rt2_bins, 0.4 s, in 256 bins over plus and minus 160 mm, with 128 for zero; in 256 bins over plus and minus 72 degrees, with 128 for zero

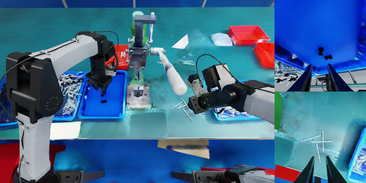R 287 -240 72, 30 11 -95, 32 -95 0, 30. L 371 182 57, -23 15 -96, -51 -86 -1, 40. Camera 51 1 580, 51 0 -86, 0 -100 0

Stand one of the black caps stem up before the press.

0 128 128 128 128 128 128 175 122 130 114 130 133 129 175
